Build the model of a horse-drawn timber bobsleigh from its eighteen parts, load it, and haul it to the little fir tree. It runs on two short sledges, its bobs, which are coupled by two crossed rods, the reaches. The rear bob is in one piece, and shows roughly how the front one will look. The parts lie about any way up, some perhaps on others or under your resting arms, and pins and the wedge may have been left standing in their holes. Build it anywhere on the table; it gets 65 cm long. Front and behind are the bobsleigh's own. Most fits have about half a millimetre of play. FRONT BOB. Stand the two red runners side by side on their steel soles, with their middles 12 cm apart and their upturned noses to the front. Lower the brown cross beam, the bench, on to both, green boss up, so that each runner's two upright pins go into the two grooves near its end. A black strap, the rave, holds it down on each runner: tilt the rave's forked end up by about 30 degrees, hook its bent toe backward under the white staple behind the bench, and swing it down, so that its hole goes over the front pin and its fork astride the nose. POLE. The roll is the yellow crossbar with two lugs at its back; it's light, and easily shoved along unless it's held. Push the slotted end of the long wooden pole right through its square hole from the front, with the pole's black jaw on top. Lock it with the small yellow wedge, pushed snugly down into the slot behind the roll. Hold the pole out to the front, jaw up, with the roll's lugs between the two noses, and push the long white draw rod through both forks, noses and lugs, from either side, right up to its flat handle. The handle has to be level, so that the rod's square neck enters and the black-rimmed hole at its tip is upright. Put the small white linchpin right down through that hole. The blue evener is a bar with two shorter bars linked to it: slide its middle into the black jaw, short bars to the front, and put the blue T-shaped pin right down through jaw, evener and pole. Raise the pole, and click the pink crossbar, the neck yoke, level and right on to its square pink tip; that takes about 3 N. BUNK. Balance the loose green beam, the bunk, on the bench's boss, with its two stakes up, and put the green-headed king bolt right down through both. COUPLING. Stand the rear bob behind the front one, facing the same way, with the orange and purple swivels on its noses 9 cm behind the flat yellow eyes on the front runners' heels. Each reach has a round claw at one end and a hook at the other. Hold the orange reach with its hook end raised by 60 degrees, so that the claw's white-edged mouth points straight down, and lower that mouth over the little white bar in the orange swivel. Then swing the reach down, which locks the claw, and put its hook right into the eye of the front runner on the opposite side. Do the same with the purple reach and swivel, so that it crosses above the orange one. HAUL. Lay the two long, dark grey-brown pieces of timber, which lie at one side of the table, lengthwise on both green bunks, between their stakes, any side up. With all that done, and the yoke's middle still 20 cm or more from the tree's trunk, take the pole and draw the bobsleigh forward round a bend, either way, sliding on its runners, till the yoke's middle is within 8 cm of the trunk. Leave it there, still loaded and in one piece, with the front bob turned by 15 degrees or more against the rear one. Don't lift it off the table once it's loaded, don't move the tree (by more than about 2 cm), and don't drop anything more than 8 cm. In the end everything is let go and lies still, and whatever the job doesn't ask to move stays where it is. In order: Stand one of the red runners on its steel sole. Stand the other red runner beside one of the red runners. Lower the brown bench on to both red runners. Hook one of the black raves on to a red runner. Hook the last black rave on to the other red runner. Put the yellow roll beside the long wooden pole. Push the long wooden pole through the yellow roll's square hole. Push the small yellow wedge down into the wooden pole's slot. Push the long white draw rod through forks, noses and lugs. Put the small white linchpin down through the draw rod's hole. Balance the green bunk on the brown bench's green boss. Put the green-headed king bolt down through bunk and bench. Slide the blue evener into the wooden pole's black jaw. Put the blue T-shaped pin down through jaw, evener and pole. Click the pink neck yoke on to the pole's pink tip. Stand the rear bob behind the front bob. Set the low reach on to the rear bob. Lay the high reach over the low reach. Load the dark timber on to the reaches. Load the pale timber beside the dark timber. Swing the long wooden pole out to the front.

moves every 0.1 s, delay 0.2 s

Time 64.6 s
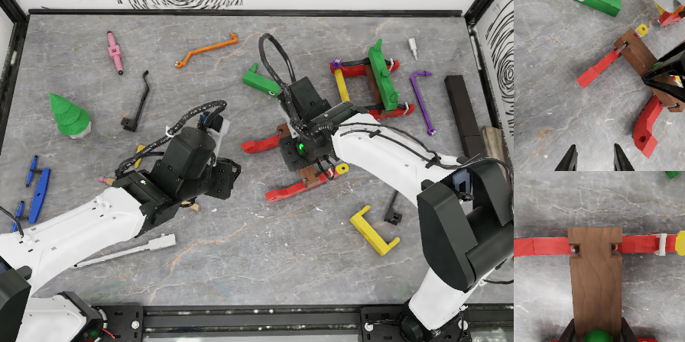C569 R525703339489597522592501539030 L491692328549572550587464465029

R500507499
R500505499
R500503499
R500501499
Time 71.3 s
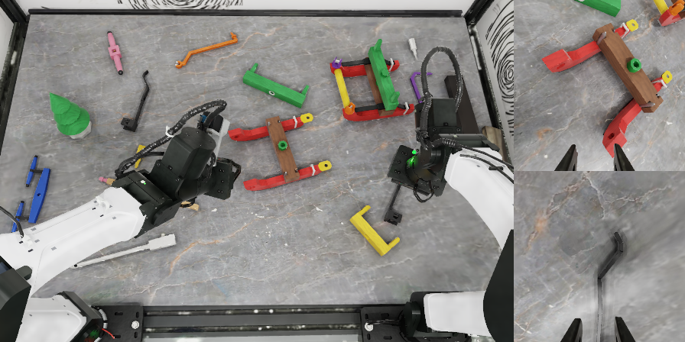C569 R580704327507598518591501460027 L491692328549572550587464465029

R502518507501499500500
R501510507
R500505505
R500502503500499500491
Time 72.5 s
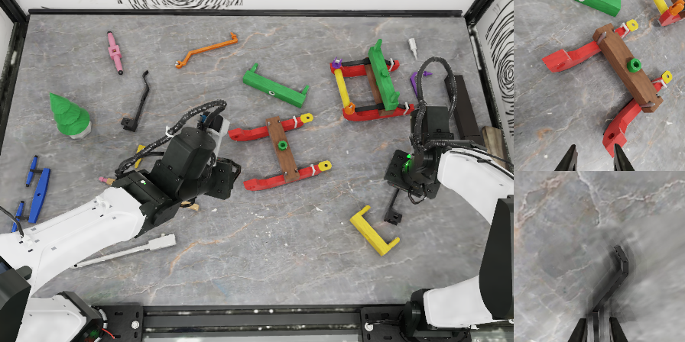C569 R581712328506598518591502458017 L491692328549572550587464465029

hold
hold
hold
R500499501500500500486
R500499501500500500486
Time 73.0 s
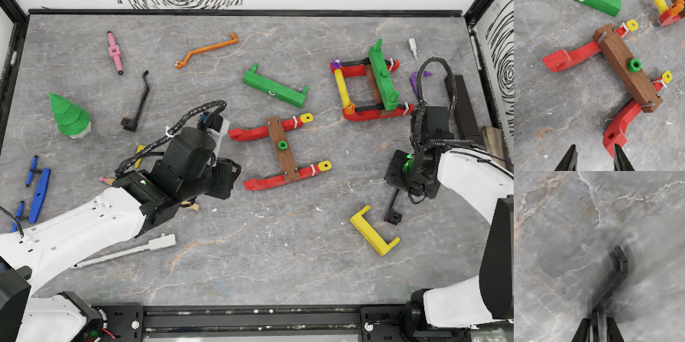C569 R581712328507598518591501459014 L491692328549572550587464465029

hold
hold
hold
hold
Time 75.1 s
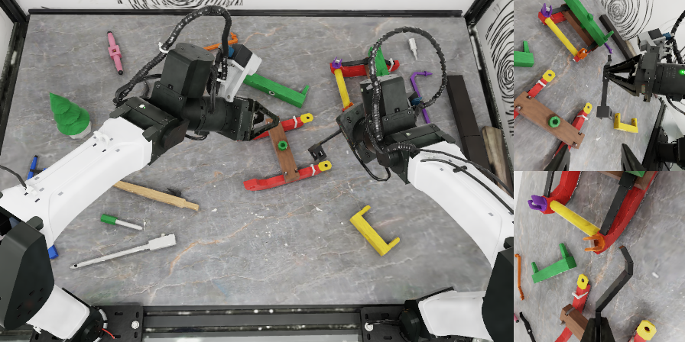C569 R546685349483580557549557434004 L508665340582552524556438445041

R478462512511506518497 L507494498502504498500
R486468511510504513497 L507494498502504498500
R490472509509502510497 L506496499501503498500
R492473508509500508497 L504498499
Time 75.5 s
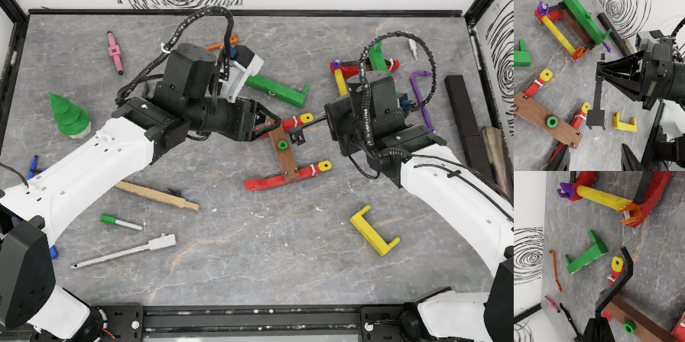C569 R538679352475574563532568434004 L509665340582552523555438444041

R492474508509500507497 L502500500
R492474508509499507497
R493477507508499506497
R495484505506499504497
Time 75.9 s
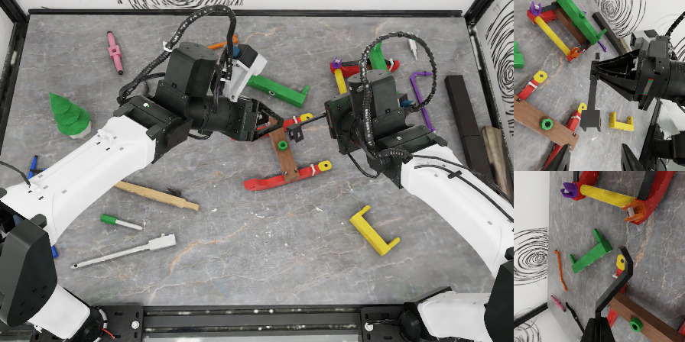C569 R538677352474572565528570434004 L510664340584551521553437443041

R497492504503500502497
R498498502
hold
hold
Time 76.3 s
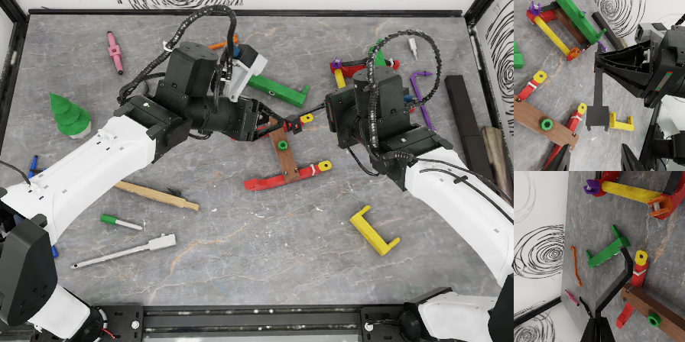C569 R536672354470566569525575439004 L510664340584551521552437443041

R501502500
R501502500
R501502500
R501503500
R501503500
R501503499
R501503500
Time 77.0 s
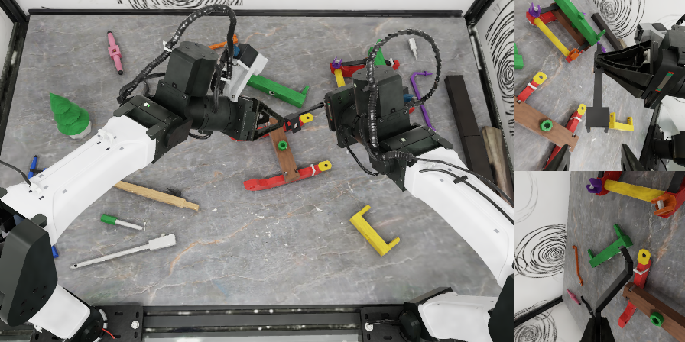C569 R536672354470566569525576439004 L510664340584550521552437442041

R501503500
R501503499
R501503500
R501503499
R501503500
R501503499
R501502499 L508503502500501500500
R501502500 L516507505
R501502500 L522511505
R501502499 L523514505500500501500
L518512505
L514509506500498501500
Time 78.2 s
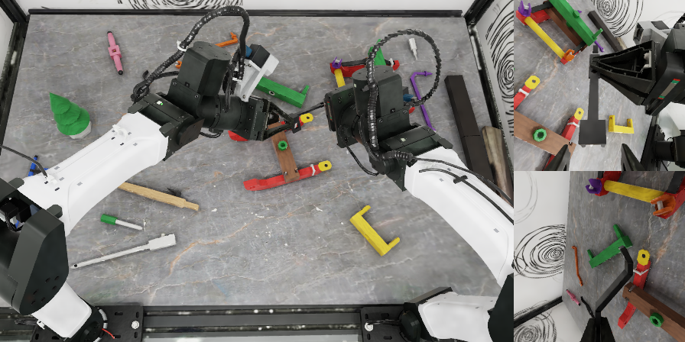C569 R536672354470566569525575439004 L515666340584550519551437441041

L506504506
L502501505
L499500504
L499500503
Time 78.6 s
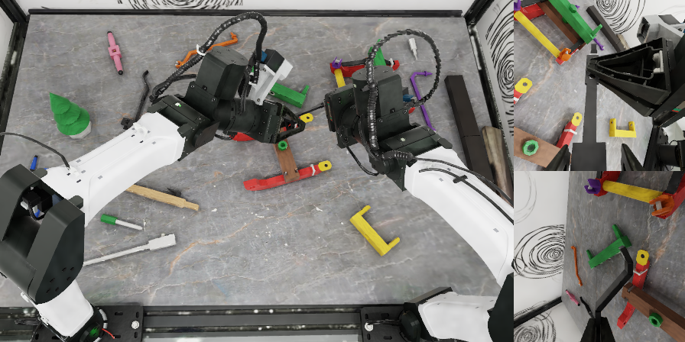C569 R536672354470566569525575439004 L520669341584551518550438440041

L499500503
L499500503
L499500502
L499500502500499500491
L499500501500500500491
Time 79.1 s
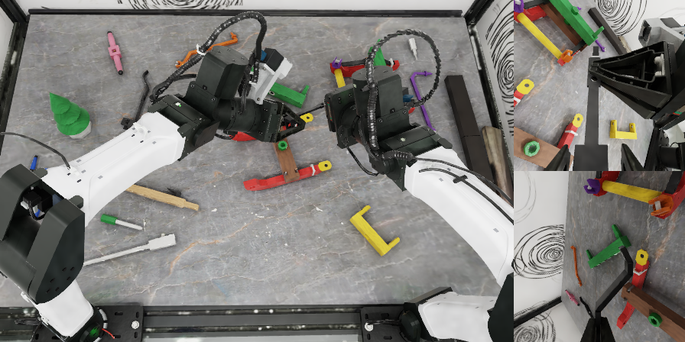C569 R536672354470566569525575439004 L520669342584551519551438441041

L500500500500500500495
hold
hold
hold
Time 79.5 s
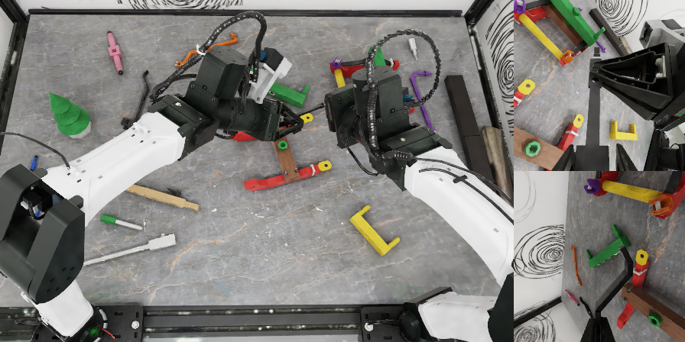C569 R536672354470566569525575439004 L520669342584551519552438441033

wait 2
L500500500500500500482
L500500500500500500482
L500499500500500499490
L500499499500501499492
L500499499500501499492
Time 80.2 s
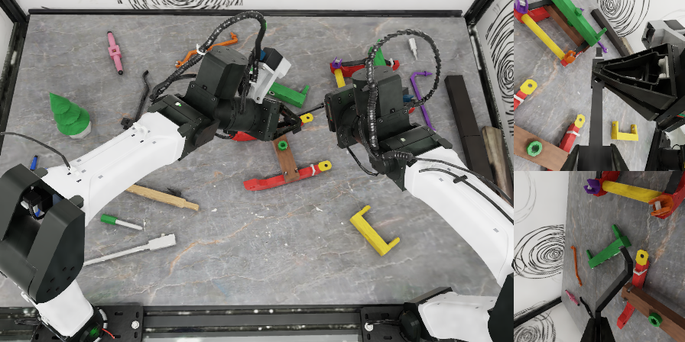C569 R536672354470566569525575439004 L520670342583552520552438442023

L500499499500501499492
hold
hold
L501499498
L501499498
L501499498
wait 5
R500500500500500500514
R499500500500500500512
R500500500500500500509
L498504501
L497505502499498503490
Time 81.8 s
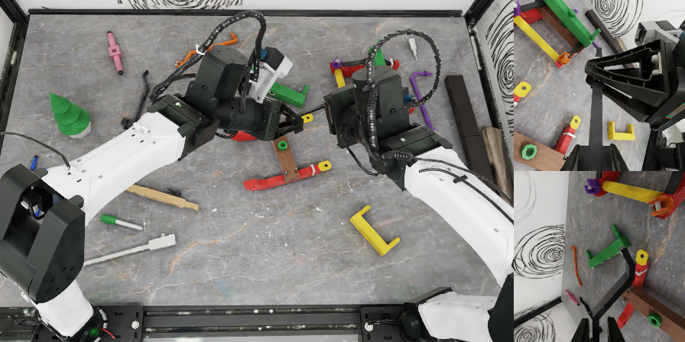C569 R536672354470566569525575439015 L521668341585549518549437440023

L496506502499497503490
L496505502499498503490
L497505502499498503490
R504496489499500499500 L487514506506501511490
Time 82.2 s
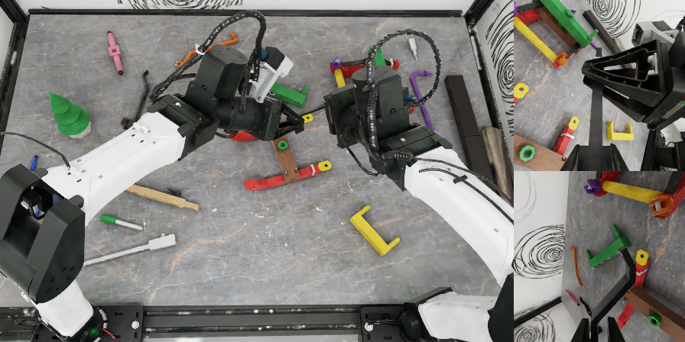C569 R536672354470566569525575439015 L521668341585549518549437440023

R509491479497500499500 L478521511513505518490
R512478471496500498500 L466524518521512527490
R513468470496500497500 L457524526527518532490
R510448481497500494500 L449524525528525536490
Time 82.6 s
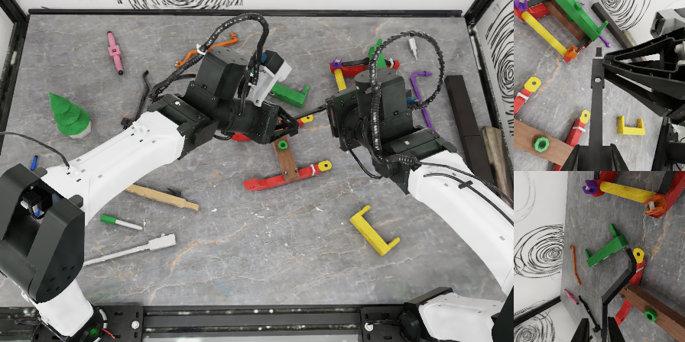C569 R537670351471567568526574438015 L518672342581556519553445435023

R507428493499500492500 L445525520526530538490
R499419495504496484500 L449523513521531535490
R493427488506493476500 L453520509517529531490
R485474479505488464500 L466525501510522523490
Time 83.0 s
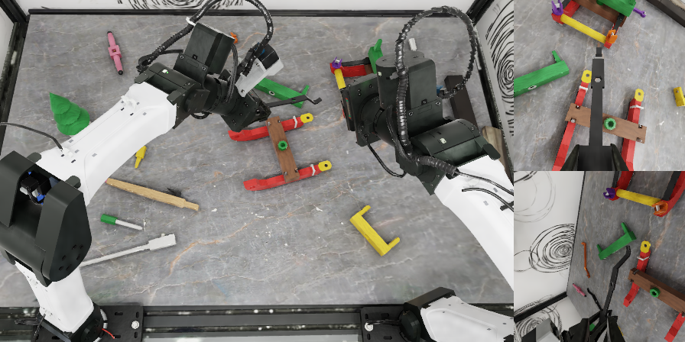C569 R539649347472565571528576441015 L504676352565573523550482415023

R483510476505486454500 L477530496504515516490
R484536474506486448500 L487525494500510509490
R485540477510486447500 L491520495498506506490
R487540478515486448500 L493514496497503504490
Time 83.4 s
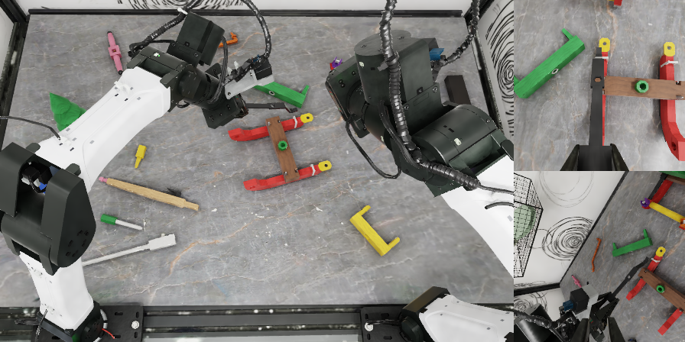C569 R530635340479563575558570458015 L496680354553582521533502406023

R486533480519486450500 L494511497497501503490
R483531480523487454500 L494510497497500503490
R479528480525487459500 L494510497497500502490
R480542482523490466500 L495509497497500502490
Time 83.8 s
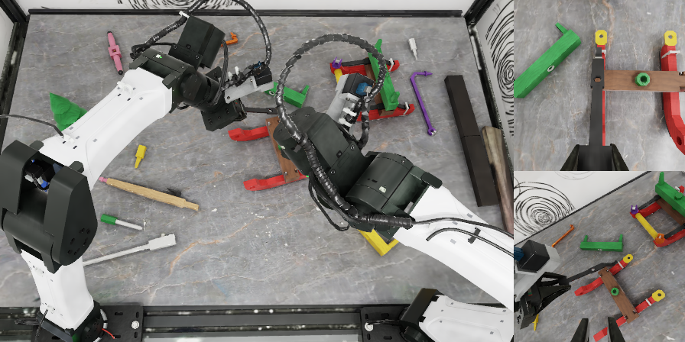C569 R522651329494562578593533481015 L495682353552583520530504405023

R481554484521492471500 L497507497
R487562493516497480500 L499504498
R491561499512499489500
R498552503510502496500
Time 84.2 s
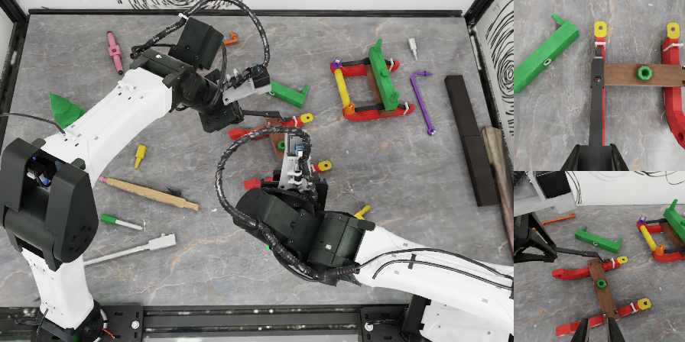C569 R515670320499548588600497502015 L494685353550585518530502405023

R502548501508502499500
R506538499506502500500
R507531498505502500500
R504515500505502501500
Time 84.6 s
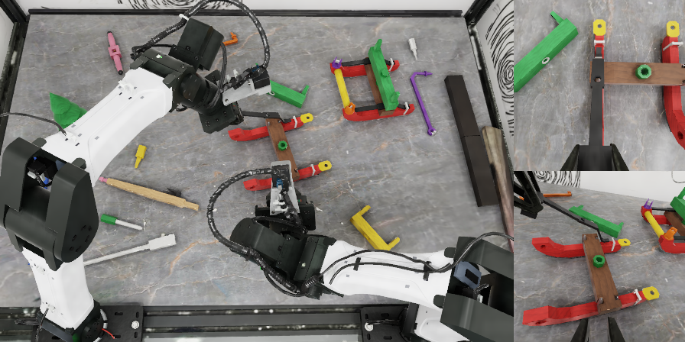C569 R516691319503544590599485504015 L494685353550585517530502405023

R502505501504502502500
R501500501504502501500
R503500500503503500500
R504502499502503498500
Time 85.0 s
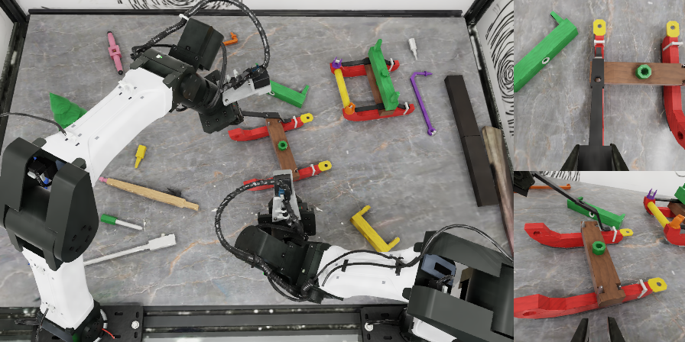C569 R517696319502542591599487504015 L494685353550585517530502405023

R505503499502503498500
R505504499501502498500
R504503500
R503502500
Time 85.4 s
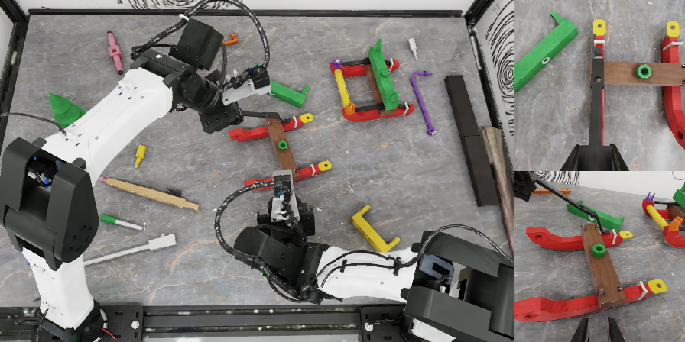C569 R517696319502540591599486503015 L494685353550585517530502405023

R502502499
R501502499
R501502499
hold
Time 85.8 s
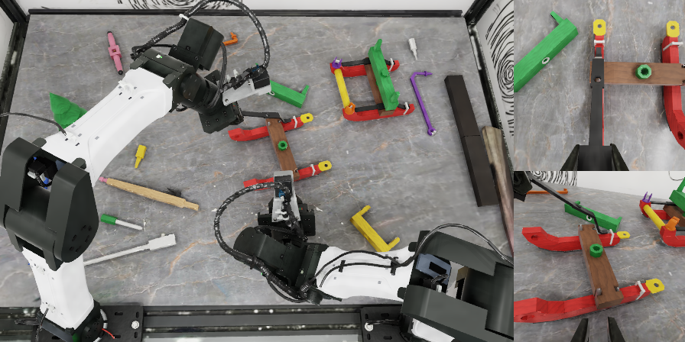C569 R517696319504540592599486502015 L494685353550585517530502405023

hold
hold
hold
hold
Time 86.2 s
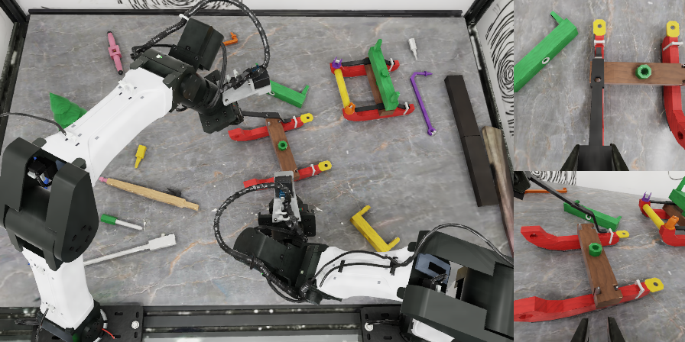C569 R517696319504540592599486502015 L494685353550585517530502405023

L503501499501500500509
L505502499
L506504499
L507503499
L506504500
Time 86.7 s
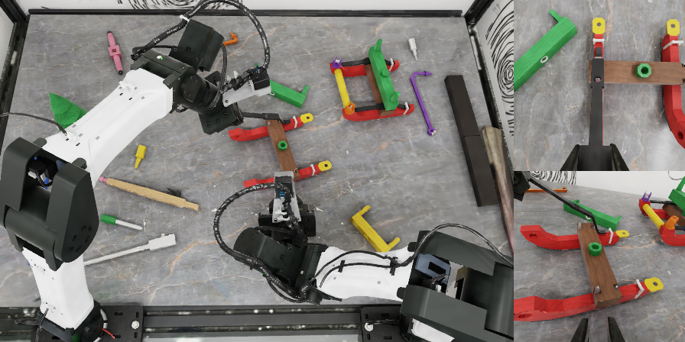C569 R518696319504540592599486502015 L494686352550585517530502405023

L504504501
L502502503
L502501502
L502501502
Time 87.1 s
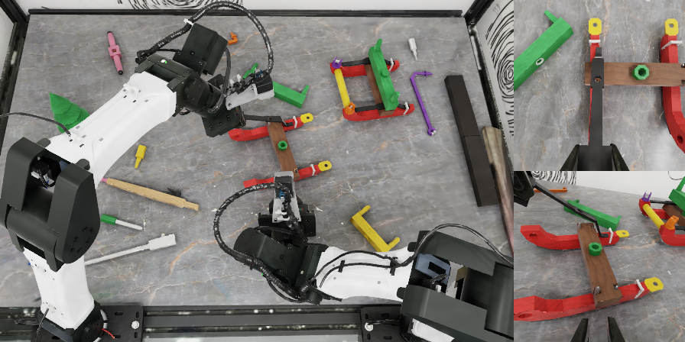C569 R518696319504540592599486502015 L495687352550585517529502404023

L502500502
L501501502
L501500501
hold
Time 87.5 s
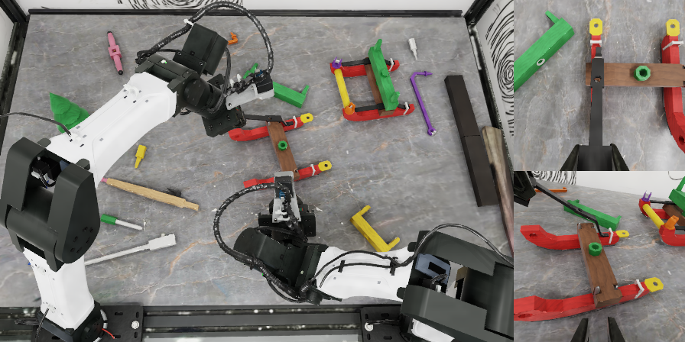C569 R518696319504540592599486502015 L495687352550585518529502404023

hold
hold
hold
hold
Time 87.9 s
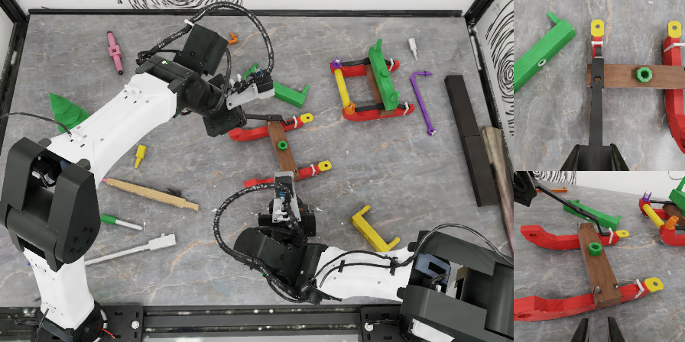C569 R518696319504540592599486502015 L495687352550585518530503405023

L501500501
hold
L501500503
L502500503
L502500504
L503500505
L505499504
L506498503
L507497503
L508496504
L507497505
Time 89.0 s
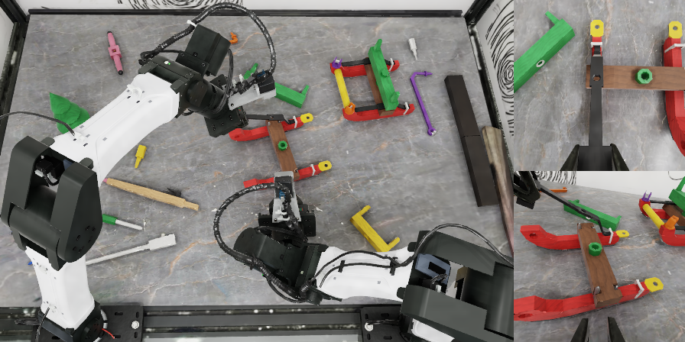C569 R518696319504540592599486502015 L496688352550585518530502405023

L505496504
L502496503
L502496503
L502496503
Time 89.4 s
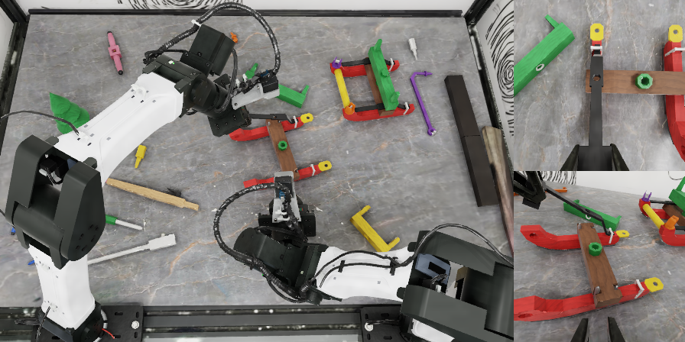C569 R518696319504540592599486502015 L497688353550585518530503405023

L502496503
L501496502
L500497501
L500498501
L500498501
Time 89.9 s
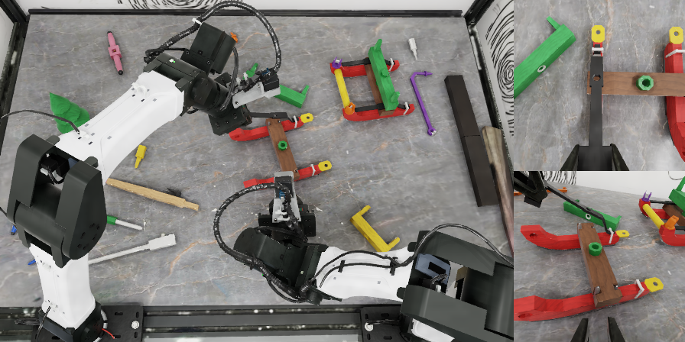C569 R518696319504540592599486502015 L498687353550585518530503405023

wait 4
L499500501
L498500501500501500500
hold
L499501500499502499500
hold
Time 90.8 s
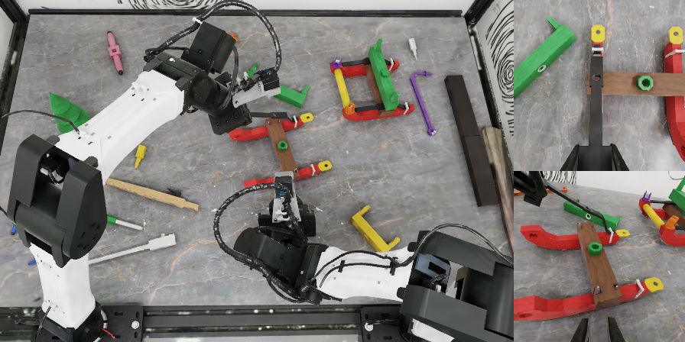C569 R517696319504540592599486502015 L498687353550585518530503405023

hold
hold
hold
hold
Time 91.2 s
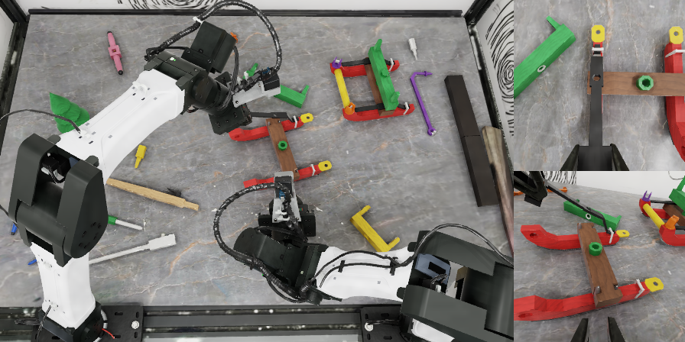C569 R517696319504540592599486502015 L498687353549585518530502405023

hold
hold
hold
hold
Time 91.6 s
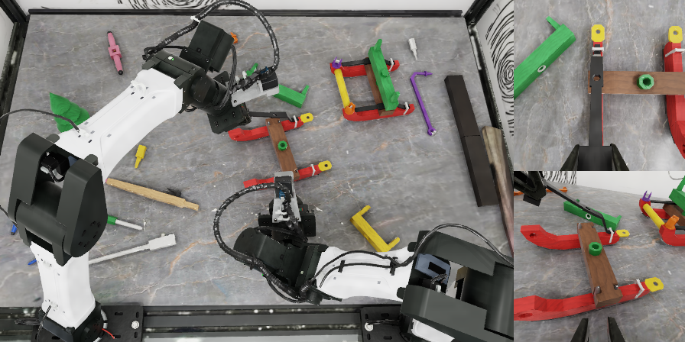C569 R517696319504540592599486502015 L497687354550585517529502404023

hold
hold
hold
hold
L500501499
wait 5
L500500500500501500500
L500501500
hold
hold
hold
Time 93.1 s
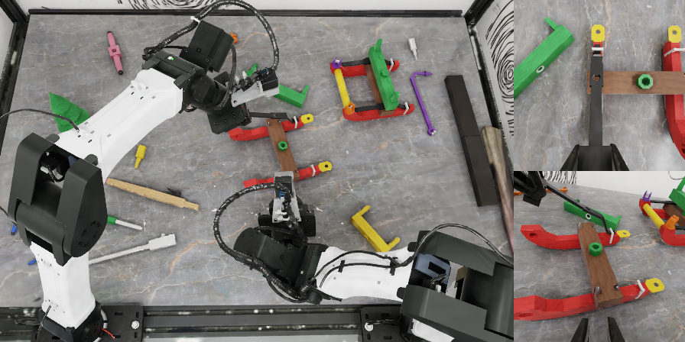C569 R517696319504540592599486502015 L497687353551585516528502404023

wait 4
L499500501
L500500502
L500500503
L501500504
L501500504
L501499504
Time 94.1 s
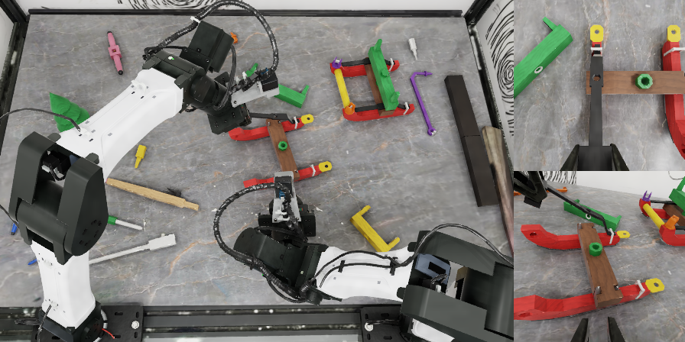C569 R517696319504540592599486502015 L498688353551585516527501404023

L500499503
L500499502
L500499502
L499499502
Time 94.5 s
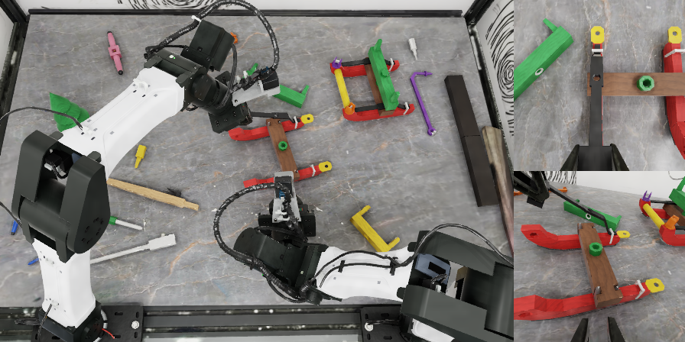C569 R517696319504540592599486502015 L498688354551584515527501404023

L499499502
L499499502
L499499502
hold
hold
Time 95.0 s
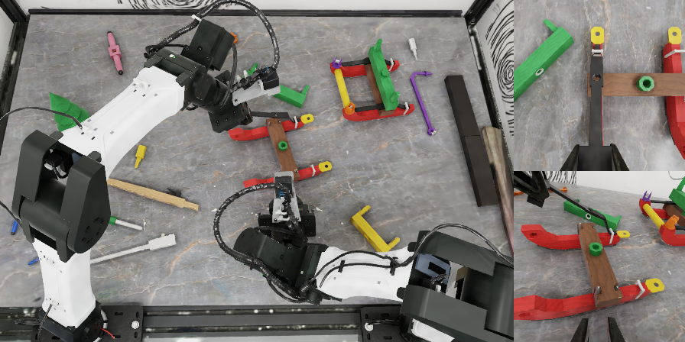C569 R517696319504540592599486502015 L498688354551584515527501404023

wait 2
L499503501
L498506500
L496510499
L495514499
L493517498
L492518497
L492519496
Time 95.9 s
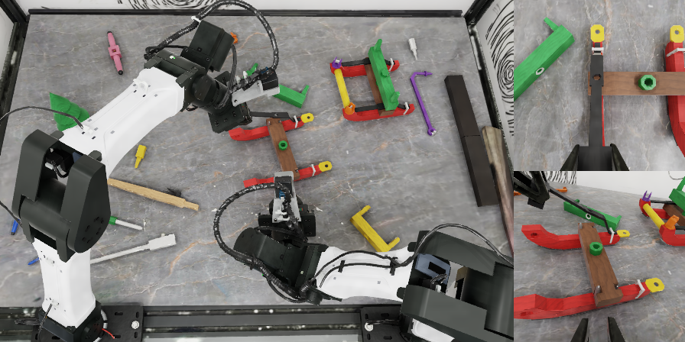C569 R517696319504540592599486502015 L498689354551584516527501404023

L492518495
L494513496
L496507497
L498502497
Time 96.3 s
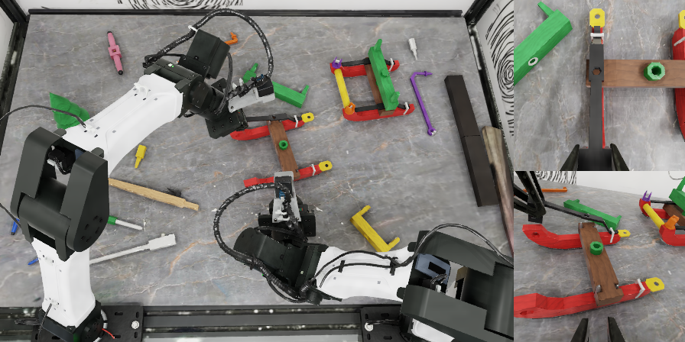C569 R517696319504540592599486502015 L496694354551585515528501404023

L498502497
L498502497
L498502497
L498501497
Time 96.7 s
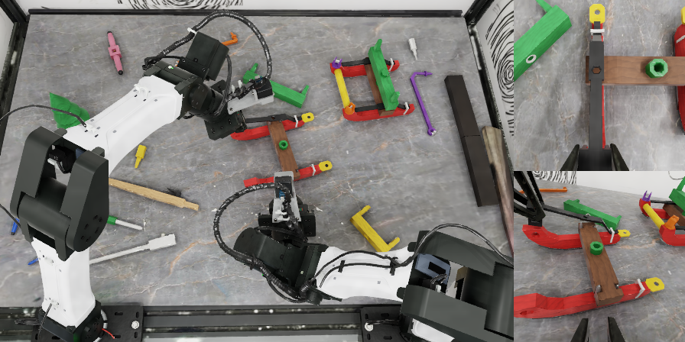C569 R517696319504540592599486502015 L495695354551585515528501404023

L498498497
L499497497
L499496498
L499496498
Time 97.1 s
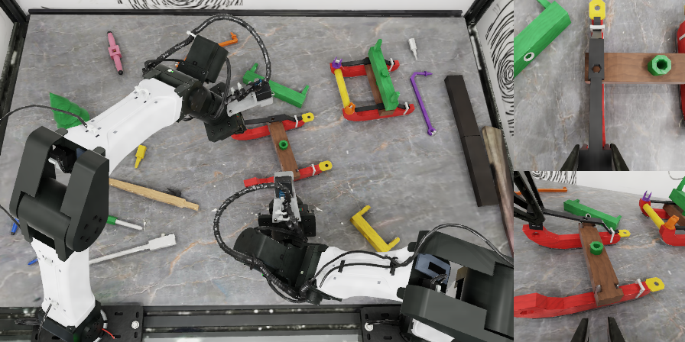C569 R517696319504540592599486502015 L495696354551585516528501404023

L500496498
L500497498
L501497499
hold
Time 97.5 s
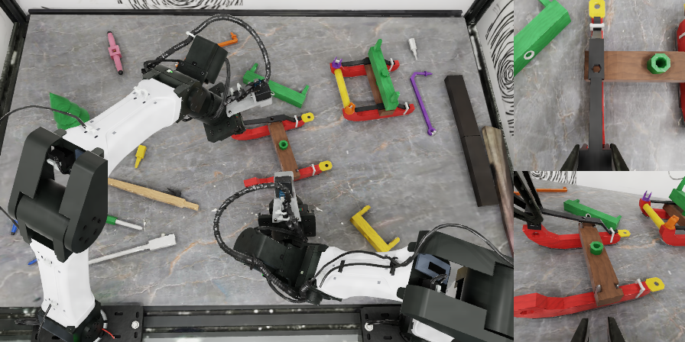C569 R517696319504540592599486502015 L495696353550585516528502404023

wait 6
L501498500
hold
L501498500
hold
L501499501
L500500501502501499500
L500501501
L500502501
L500503501502501498500
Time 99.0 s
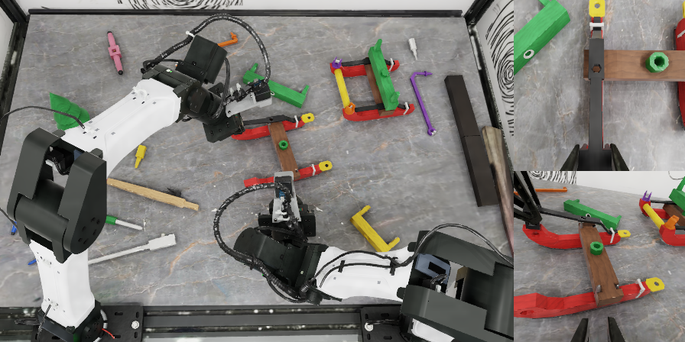C569 R517696318504540592599486502015 L494696353550585516528502404023

L500504501503501498500
L500504501503501497500
L500503502502501497500
L500504502502500497500
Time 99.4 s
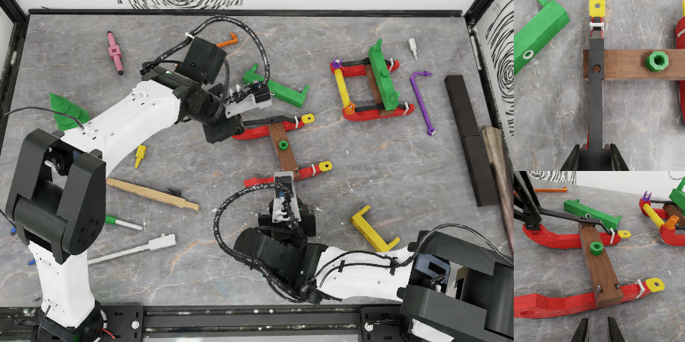C569 R517696318504540592599486502015 L494696353551585517527503404023

L500504502501500496500
L500504502502500496500
L499504502501500496500
L499504502502500496500
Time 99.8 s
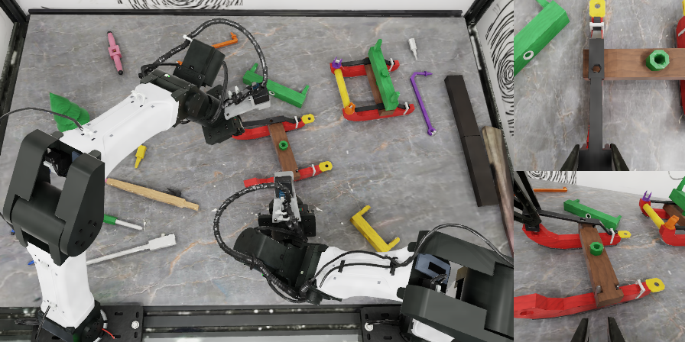C569 R517696318504540592599486502015 L494697353552584517527503404023

L500505502501500496500
L500505502502500496500
L500504502501500496500
L500505502502500496500
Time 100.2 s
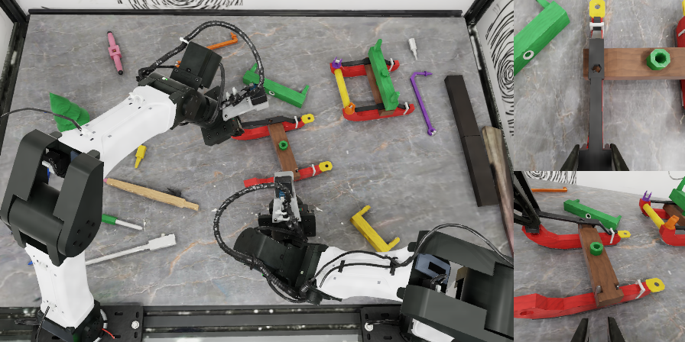C569 R517696318504540592599486502015 L494697353554582518527503404023

L500504502501500496500
L500505502502500495500
L500505502501500495500
L500505502502500495500
